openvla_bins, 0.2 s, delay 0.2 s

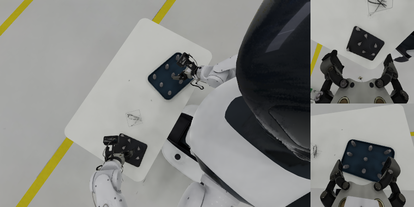R 129 -201 864, -69 -28 66, 53 -82 21, 121. L -181 251 792, -1 -16 99, 100 -8 -1, 121. Camera 972, 0 -18 -98

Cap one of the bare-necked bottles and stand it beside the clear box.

128 130 128 130 130 125 255 129 129 129 125 128 134 255
